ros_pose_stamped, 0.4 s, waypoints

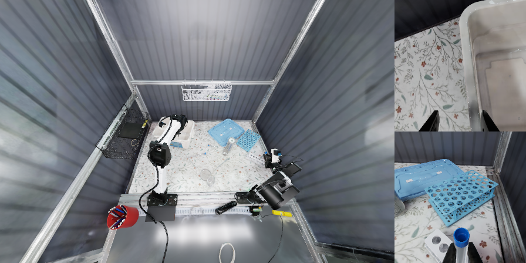R 257 -451 143, 95 11 -30, 11 -99 0, 12. L 399 292 202, 13 62 -77, 94 -32 -11, 42. Camera -121 68 902, 63 -1 -77, -2 -100 0
right_pose: {position: {x: 0.2567, y: -0.4509, z: 0.1427}, orientation: {x: -0.806, y: -0.043, z: -0.589, w: 0.034}}
right_gripper: {position: 0.0124}
left_pose: {position: {x: 0.3988, y: 0.2920, z: 0.2020}, orientation: {x: -0.777, y: -0.531, z: -0.242, w: 0.236}}
left_gripper: {position: 0.0418}

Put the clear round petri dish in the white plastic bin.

right_pose: {position: {x: 0.2569, y: -0.4511, z: 0.1381}, orientation: {x: -0.806, y: -0.047, z: -0.589, w: 0.034}}
right_gripper: {position: 0.0074}
left_pose: {position: {x: 0.3713, y: 0.2384, z: 0.2248}, orientation: {x: -0.793, y: -0.543, z: -0.244, w: 0.129}}
left_gripper: {position: 0.0375}
